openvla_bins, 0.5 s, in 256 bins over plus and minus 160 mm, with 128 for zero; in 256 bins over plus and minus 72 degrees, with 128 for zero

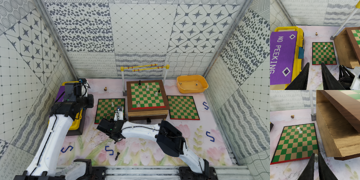R -92 179 860, 6 -27 96, 99 10 -4, 8. L -260 48 741, 0 -11 99, 100 1 0, 29. Camera 879, 1 -63 -78

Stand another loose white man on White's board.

112 105 187 132 127 131 0 128 128 128 128 128 128 91
